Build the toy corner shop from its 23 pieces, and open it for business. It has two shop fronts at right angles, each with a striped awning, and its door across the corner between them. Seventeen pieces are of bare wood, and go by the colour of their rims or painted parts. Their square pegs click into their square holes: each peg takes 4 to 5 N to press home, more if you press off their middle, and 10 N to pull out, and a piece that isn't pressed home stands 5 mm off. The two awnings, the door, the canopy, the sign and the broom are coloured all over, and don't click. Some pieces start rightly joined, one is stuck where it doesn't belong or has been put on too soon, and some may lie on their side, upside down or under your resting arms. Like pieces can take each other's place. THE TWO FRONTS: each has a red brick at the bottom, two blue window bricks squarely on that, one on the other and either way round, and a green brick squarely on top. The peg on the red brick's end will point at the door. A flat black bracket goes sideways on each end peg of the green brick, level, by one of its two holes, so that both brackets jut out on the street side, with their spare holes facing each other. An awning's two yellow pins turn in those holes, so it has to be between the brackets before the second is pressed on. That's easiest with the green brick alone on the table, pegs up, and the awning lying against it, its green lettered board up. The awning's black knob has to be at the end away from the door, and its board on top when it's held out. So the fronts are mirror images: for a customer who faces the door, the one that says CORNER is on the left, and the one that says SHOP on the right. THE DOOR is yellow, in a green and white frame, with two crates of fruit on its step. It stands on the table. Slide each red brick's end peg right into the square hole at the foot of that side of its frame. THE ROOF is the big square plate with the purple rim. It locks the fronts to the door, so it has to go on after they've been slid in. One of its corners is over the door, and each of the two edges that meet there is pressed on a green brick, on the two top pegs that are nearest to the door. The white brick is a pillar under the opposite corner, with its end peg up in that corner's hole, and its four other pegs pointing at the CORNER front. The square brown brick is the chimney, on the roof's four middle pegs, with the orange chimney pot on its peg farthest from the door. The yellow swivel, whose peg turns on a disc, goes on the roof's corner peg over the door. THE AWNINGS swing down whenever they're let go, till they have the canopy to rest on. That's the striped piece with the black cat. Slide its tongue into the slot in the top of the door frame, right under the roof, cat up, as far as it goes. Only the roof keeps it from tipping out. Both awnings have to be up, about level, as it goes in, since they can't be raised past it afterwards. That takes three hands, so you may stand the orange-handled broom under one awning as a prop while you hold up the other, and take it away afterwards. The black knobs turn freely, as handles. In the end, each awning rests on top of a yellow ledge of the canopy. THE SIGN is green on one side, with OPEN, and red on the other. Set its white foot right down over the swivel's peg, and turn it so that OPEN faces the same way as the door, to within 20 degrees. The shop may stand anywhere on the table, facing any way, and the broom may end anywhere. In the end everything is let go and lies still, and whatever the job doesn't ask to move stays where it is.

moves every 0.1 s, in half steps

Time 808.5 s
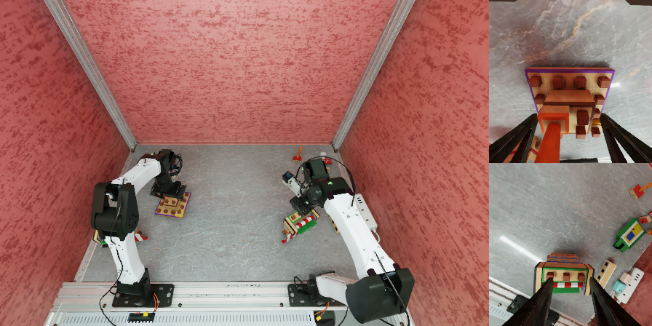C550 R555680351492593535578484560055 L423711372499600499599501486089

R532532571507534514507 L491380490517498498500
R535530573510534513512 L484374484525496498500
R539530574511536515512 L482372485534494497500
R537530568511534515506 L480386483534494497500
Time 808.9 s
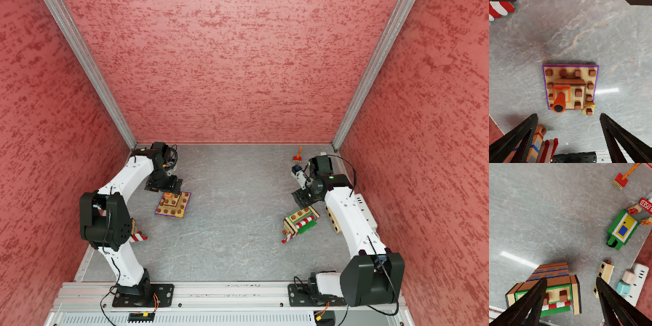C550 R562685361495592539589486544070 L422697371500599511599502487089

R543534564511534515511 L475398477534492497500
R547534565513534516511 L475410477534492497500
R548532561513534513506 L477420478534494497500
R554534560514534514506 L478418482538494498500
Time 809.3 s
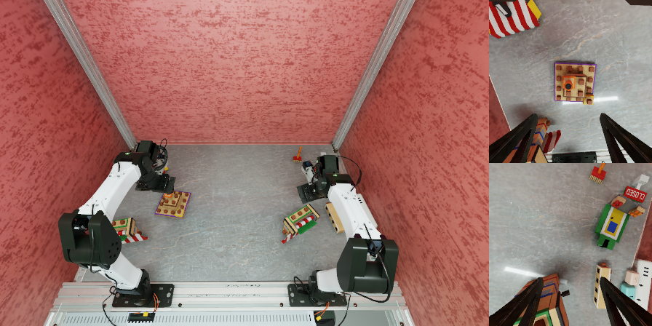C550 R570690369498590543596489527082 L419687367500597524600503490089

R557534560514534514506 L479418485541494498500
R559536557514534514500 L480422483539494496500
R562538554515534513500 L480434486538494498500
R561540551515532513500 L483446489535494498500
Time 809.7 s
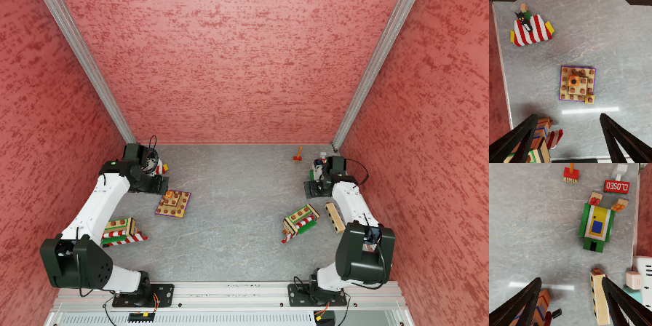C550 R580696375502588547599493509086 L416680364499593538600503494089

R564540548515532513500 L485456490533496498500
R543528539512522510500 L490460497527496499500
R534526534512518507500 L492470504523498498500
R527526533511514506500 L495480506518498500500
